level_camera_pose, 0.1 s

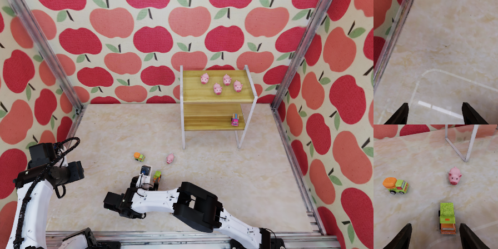R -160 830 372, 18 47 86, 97 8 -24, 63. L -442 731 347, -14 87 47, 94 -3 34, 69. Camera 890, 0 78 63, 100 0 0
R460707343518547586597508476063 L390683337486587547594497534069

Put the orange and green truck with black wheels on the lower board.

R464708342522544587597499476064 L387678340481583552594500535069
